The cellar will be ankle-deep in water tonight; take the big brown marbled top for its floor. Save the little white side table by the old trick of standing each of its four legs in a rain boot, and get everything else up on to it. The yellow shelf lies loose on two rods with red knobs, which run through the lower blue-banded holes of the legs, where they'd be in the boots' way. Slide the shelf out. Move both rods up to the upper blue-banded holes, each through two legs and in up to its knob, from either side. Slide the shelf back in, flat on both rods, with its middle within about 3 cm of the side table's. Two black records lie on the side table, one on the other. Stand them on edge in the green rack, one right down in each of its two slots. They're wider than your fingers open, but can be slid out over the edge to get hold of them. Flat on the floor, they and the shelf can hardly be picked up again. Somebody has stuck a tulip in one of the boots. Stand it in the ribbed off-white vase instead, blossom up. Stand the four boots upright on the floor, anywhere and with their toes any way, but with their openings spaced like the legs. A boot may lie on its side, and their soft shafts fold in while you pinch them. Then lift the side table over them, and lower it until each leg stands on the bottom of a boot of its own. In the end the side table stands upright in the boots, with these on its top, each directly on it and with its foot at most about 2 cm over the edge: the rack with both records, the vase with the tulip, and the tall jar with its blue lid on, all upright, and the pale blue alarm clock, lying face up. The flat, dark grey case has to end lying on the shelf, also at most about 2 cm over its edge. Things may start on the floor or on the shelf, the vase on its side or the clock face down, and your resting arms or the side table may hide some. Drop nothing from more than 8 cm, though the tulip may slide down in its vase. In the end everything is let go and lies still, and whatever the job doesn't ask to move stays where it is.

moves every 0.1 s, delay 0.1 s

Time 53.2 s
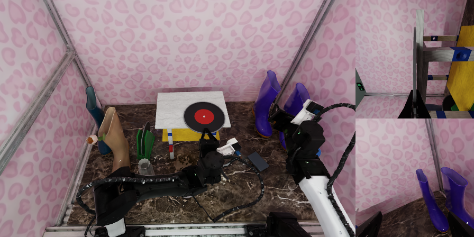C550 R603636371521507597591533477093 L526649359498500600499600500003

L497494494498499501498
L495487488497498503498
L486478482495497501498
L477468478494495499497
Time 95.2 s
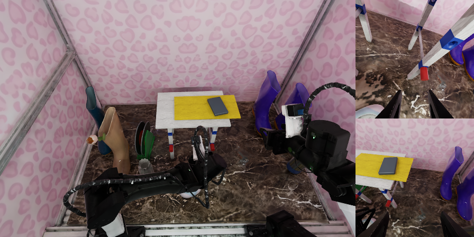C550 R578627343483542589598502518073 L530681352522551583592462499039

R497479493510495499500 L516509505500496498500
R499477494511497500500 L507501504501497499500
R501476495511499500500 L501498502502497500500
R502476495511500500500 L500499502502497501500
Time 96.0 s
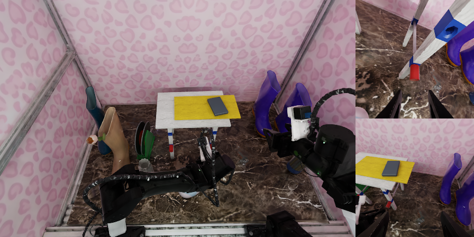C550 R578624341479537590597500523073 L536684353522550584590457502039

R501493500 L497504500
R502496499 L497504499
L497503499
L498503499
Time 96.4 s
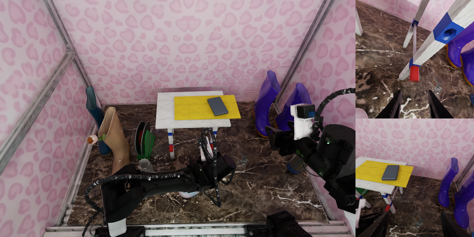C550 R578621341480534592598499522073 L536684354521550584591458502039

R500502500 L499502499
R500502500
R500502500
R500502500
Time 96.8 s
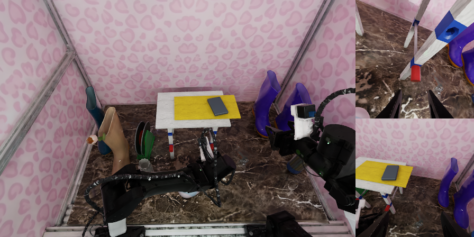C550 R579621341480534592598499522073 L535685353520550584591459503039

R500502500
R499502500
R500502500
R500502500
R499502500 L504505508500501499500
R499502500 L508509517
R500502500 L509513522
L509512524
L509504522501502497500
L511498519502502496500
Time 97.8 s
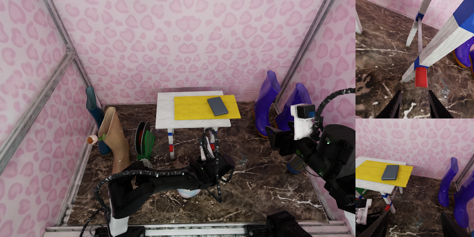C550 R579621341480534592598499522073 L536691358518552584592462504039

L511496518501502496500
L509499518501502497500
L507498514501502497500
L506496509501502497500
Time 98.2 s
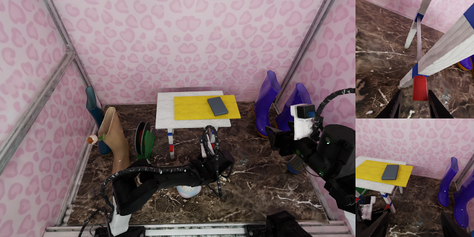C550 R579622341480534592598499522073 L537693362518551584592461504039

L507494506501502497487
L506494505500502497487
L506494505500502498492
L504496505
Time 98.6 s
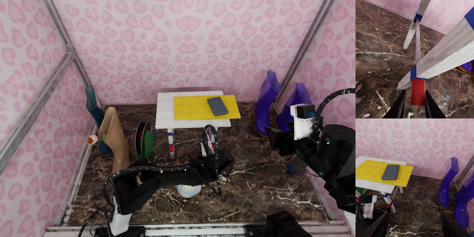C550 R578622341480534592598499522073 L538693363519550584592460503028

L503496504
L502498503
L502500501
hold
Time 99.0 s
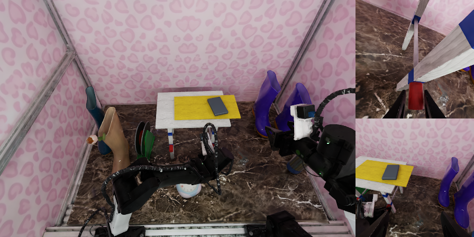C550 R578622341480534592598499522073 L538692364520550584591460502027

hold
hold
hold
L500499500501500499495
L500499500501500499495
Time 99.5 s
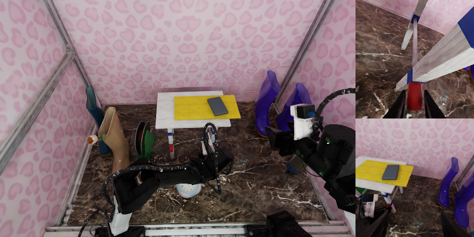C550 R578622341480534592598499522073 L539692364521551584591460502026

L500499500500500500495
L499501500500500500495
L499501500500500500495
L499500499500500500495
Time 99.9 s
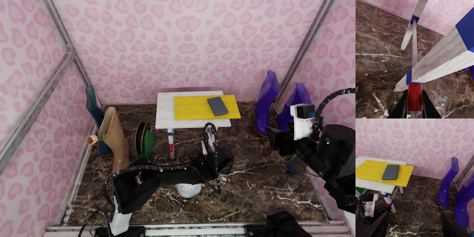C550 R578622341480534592598499522073 L539692364521550584591459502020

L499500499500500500495
L499500499500500500495
L499501494500499500509
L498501489
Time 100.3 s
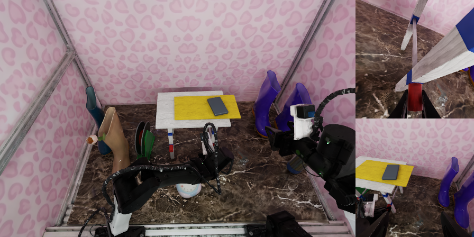C550 R578622341480534592598499522073 L539692364521550584591459502019

L497501484
L496501480
L496501475
L496502472499499501500
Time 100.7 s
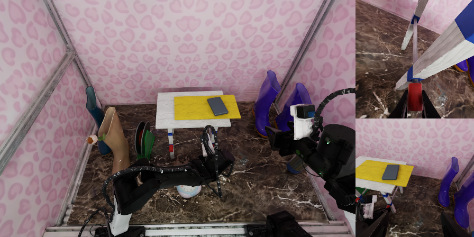C550 R578622341480534592598499522073 L539692362520549585591458502019

L495502468
L495502464
L495501462497499502500
L494500462497499502500
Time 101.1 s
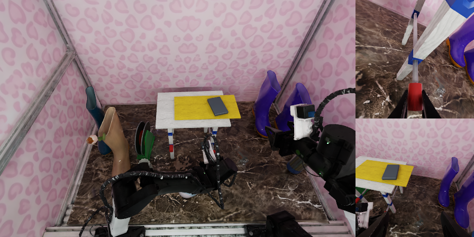C550 R578622341480534592598499522073 L539692354520548585591458502020

L493499464
L492497464
L491495466
L490494467
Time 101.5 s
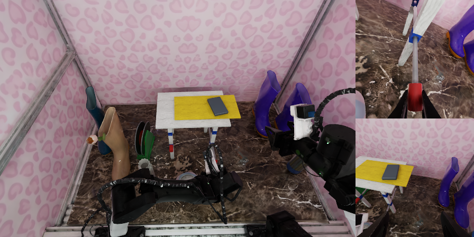C550 R578622341480534592598499522073 L540694343521551583591459502020

L490493468501497500500
L489492468501496500500
L489491469502496500500
L489490470502496500500
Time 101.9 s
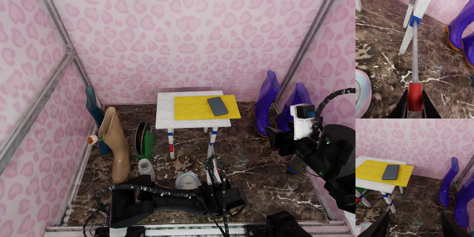C550 R578622341480534592598499522073 L541695332521552583591460502020

L492487472502497500500
L495485474503498499500
L495485484503498499500
L493487493503497500500
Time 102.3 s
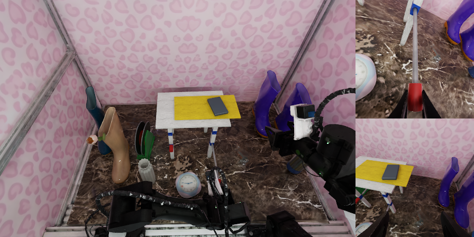C550 R578622341480534592598499522073 L541696322522553582591459501020

L493486500503497500500
L494486502503497500500
L494487502504497500500
L494487502504497500500
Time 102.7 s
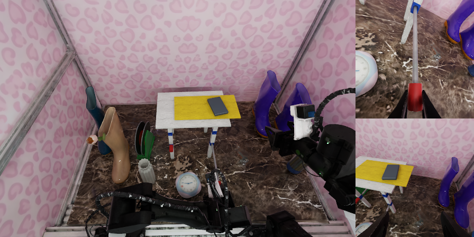C550 R578622341480534592598499522073 L541695321522553582591460502019

L495488502504498500500
L495489502503498499500
L497491501
L498494501
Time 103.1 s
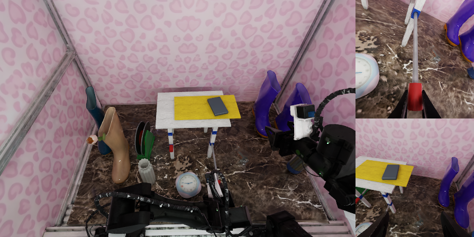C550 R578622341480534592598499522073 L540693321521551583591459502020

hold
hold
L501502499
L501502499
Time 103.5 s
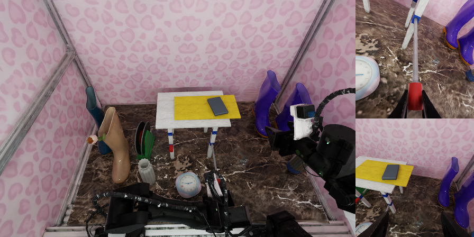C550 R578622341480534592598499522073 L539692322520549585591458503019

L501502499
L501502499
L501502499
L501502499
L500502499
L501502499
L499503493499500501490
L497503486
L498503481
L498503480
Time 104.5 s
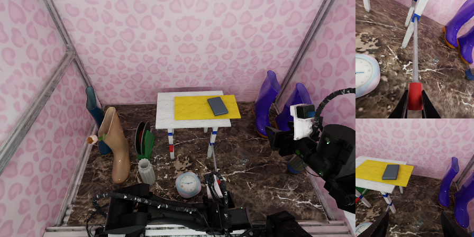C550 R578622341480534592598499522073 L539691319521550584591458502019

L500503481
L502503482
L501505489
L499508495502499503490
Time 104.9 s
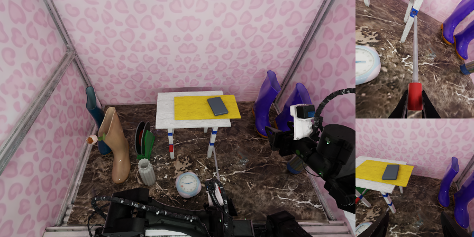C550 R578622341480534592598499522073 L541690312523551583590456502019

L492497501503499507490
L488484502503499509490
L490465501503499508490
L492450499504499505490
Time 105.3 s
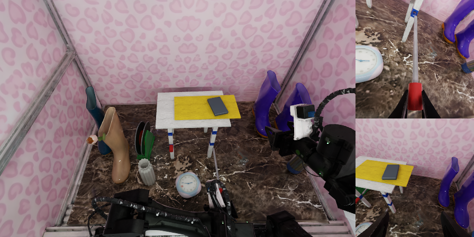C550 R578622341480534592598499522073 L540688311521552583591459503019

L495447499504499502490
L495451499504499501490
L496469503503499502490
L497483506503500502490
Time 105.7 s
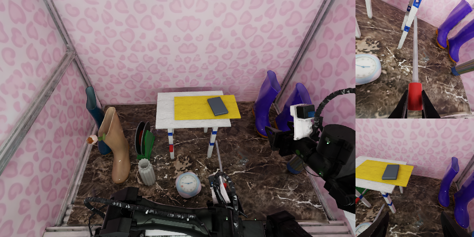C550 R578622341480534592598499522073 L541672310522551583590457503019

L495494509503500503490
L495496512503499502490
L496497510502499502490
L496499509502499502490
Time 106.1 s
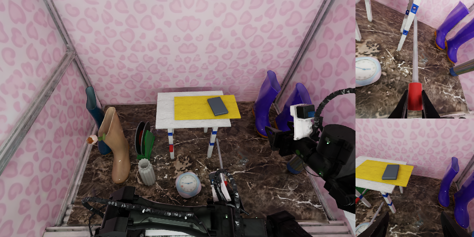C550 R578622341480534592598499522073 L541669311522551583590457502019

L497501506502500502490
L498501505
L498501505
L498501505
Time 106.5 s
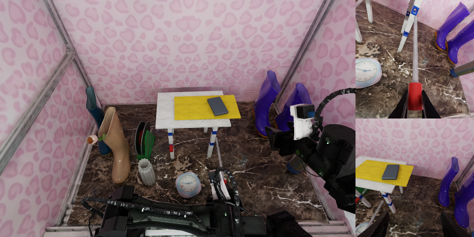C550 R578622341480534592598499522073 L540669312521551583591458502019

L498500504
L498500503
L499499502
L499498501
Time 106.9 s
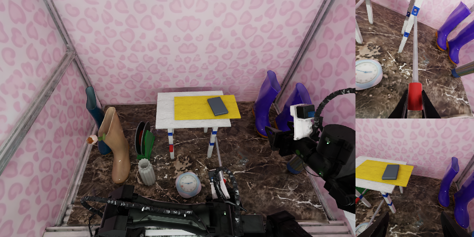C550 R578622341480534592598499522073 L540669313521551584591459502019

hold
hold
hold
hold
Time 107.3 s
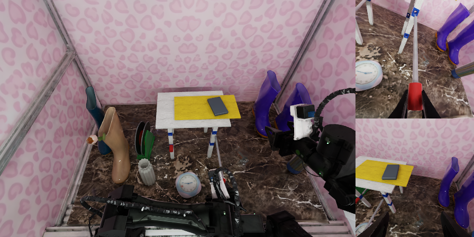C550 R578622341480534592598499522073 L540669313521550584591459502019

hold
L501500502
L501499505
L501499507
L501499507
L501500507
L501501506
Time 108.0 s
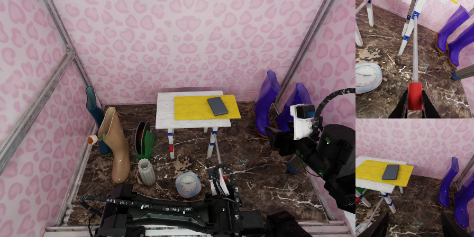C550 R578622341480534592598499522073 L540668315520549585591459502019

L502502507
L502502507
L501502509
L500501511
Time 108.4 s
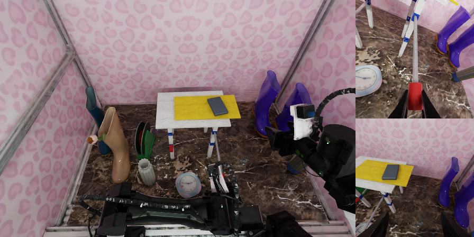C550 R578622341480534592598499522073 L539668318520549585591460502019

L500500508
L500500505
L501500502
hold
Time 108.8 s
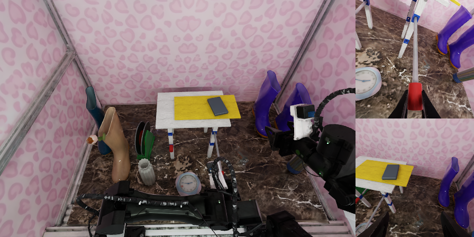C550 R578622341480534592598499522073 L539668320520549585591460502019

hold
L503500507
L505500514499501498490
L505499520
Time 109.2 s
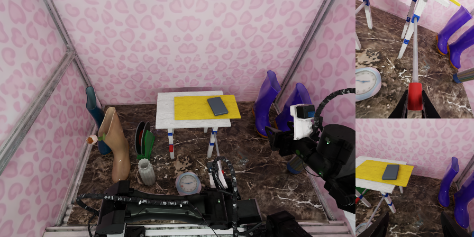C550 R578622341480534592598499522073 L539668321520549585591460502019

L504500522
L504499521
L504500521499502499490
L504500521499503499490
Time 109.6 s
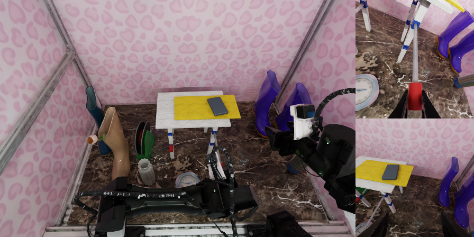C550 R578622341480534592598499522073 L539668329520549585591459502019

L504500522499503499490
L504499523498503499490
L505499525498502499490
L505500526499502498490
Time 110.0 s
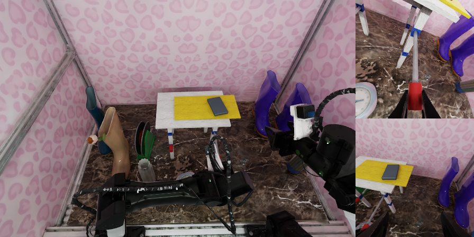C550 R578622341480534592598499522073 L539668337520550584591459502019

L505500527
L505501528
L505501529
L504501529500501499490
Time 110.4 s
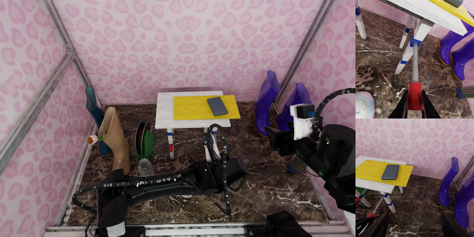C550 R578622341480534592598499522073 L538668345521551583591459502019

L503502530501499499490
L504502522
L506502515
L507502508
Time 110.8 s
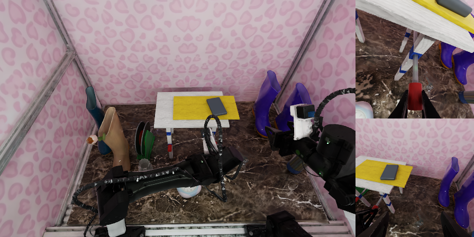C550 R578622341480534592598499522073 L537668351521551583591459502019

L507502507
L507502507
L507502507
L507501505
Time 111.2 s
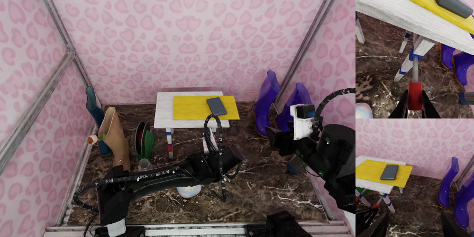C550 R578622341480534592598499522073 L537668353521551584591459502019

L506501501
L505501498
L504501497
L504501497
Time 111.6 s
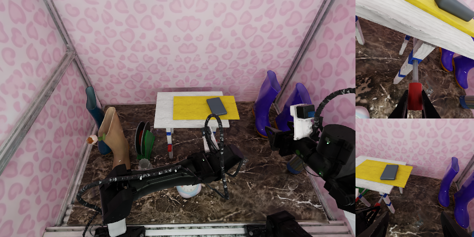C550 R578622341480534592598499522073 L537668354520550585591459503019

L504500498
L503501498
L503501499
L502501499
L502500499
L502500499
L502500499
L502500499
L502500499
L502501499
L502500499
L502500499
L502500499499502500490
L503500499499504500490
L501500499499504500490
L498500499499504501490
L497501499499503501490
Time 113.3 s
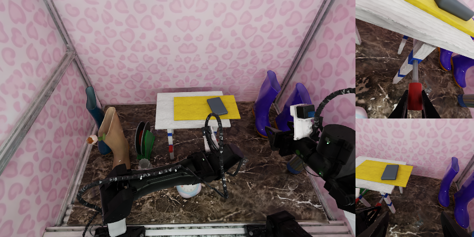C550 R578622341480534592598499522073 L539668354522550584590457502019

L496501498
L495501498
L494501498
L494500498
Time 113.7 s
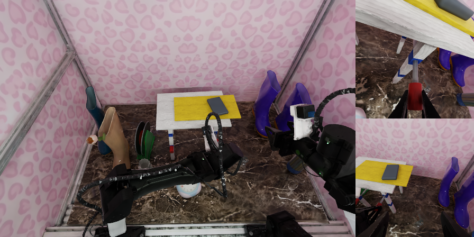C550 R578622341480534592598499522073 L539668355523550583590457501019

L494500498
L494500498
L495501498
L496501499
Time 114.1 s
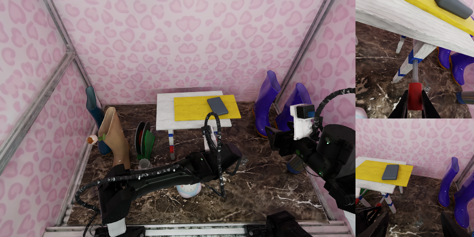C550 R578622341480534592598499522073 L539668354524551583590457499019

L496501500
L496501500
L496501500
L497501500
L497501500
L497501500
L497501500
L497501500
L497501500
L497501500
L497501501501497501490
L497501501501496501490
L497501502501495501490
L498501503501495501490
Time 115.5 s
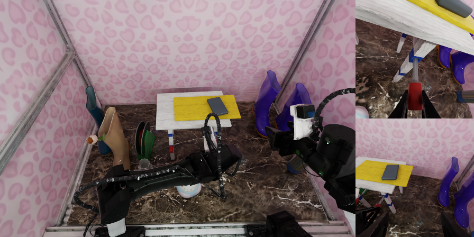C550 R578622341480534592598499522073 L538668353524551583591458499019

L500501503501496501490
L503501504501496500490
L503501504501496500490
L504501505501497500490
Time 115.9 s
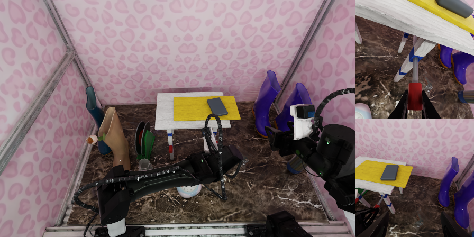C550 R578622341480534592598499522073 L538668352522551583591459501019

L504501506502497500490
L503501506502497500490
L504501506502497499490
L504501506502497499490
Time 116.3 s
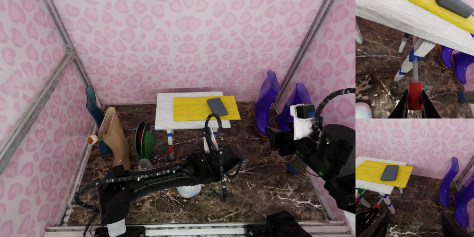C550 R578622341480534592598499522073 L538668352522552583591459502019

L504501505
L503501504
L503500502
L503500502
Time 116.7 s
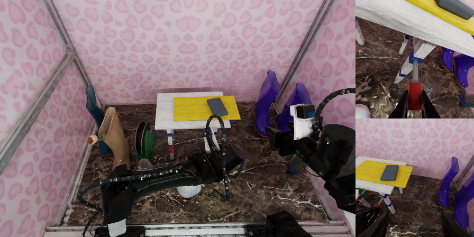C550 R578622341480534592598499522073 L538668353519550584591459503019

L503500501
L502500501
L502500501
hold
hold
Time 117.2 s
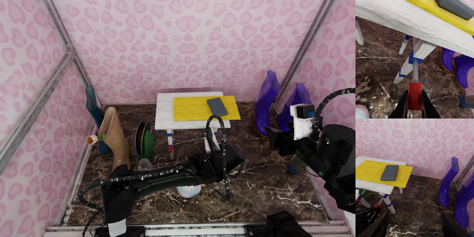C550 R578622341480534592598499522073 L538669353519550585591459504019

hold
L502500499
L502500498
L502500498
L502500499
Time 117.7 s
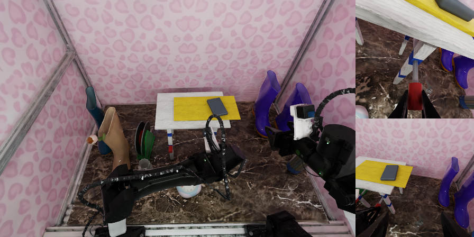C550 R578622341480534592598499522073 L538669354519550585591459504019

hold
hold
L501500499500502500490
L500500499
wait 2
L500500498
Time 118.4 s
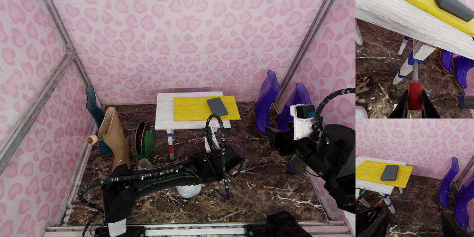C550 R578622341480534592598499522073 L539669354520550585591458503019

L499500498
L499500498
L499500498
L499499498
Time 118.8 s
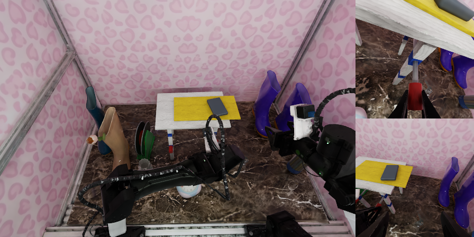C550 R578622341480534592598499522073 L539669354520549585591458503019

L499500498
L499500498
hold
hold
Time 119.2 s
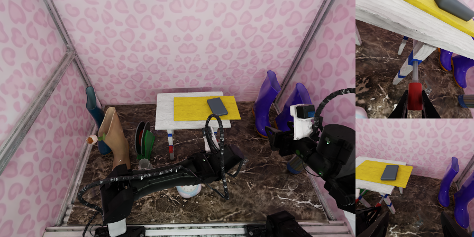C550 R578622341480534592598499522073 L539669354521549584591458502019

hold
hold
L499500504499501501509
L500500509
L501500512
